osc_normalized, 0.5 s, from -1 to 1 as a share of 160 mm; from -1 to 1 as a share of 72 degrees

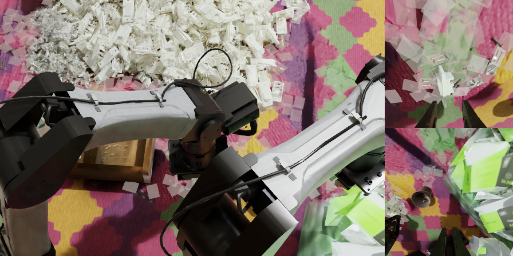R 245 -313 182, -2 2 -100, -57 -82 0, 9. L 251 -90 41, 3 -3 -100, 36 -93 4, 33. Camera -86 -175 870, 45 13 -88, 28 -96 0

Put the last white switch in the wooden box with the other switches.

[0.000, 0.000, 0.000, 0.000, 0.000, 0.000, 0.82, -0.008, 0.004, -0.031, 0.007, 0.010, 0.000, 0.29]
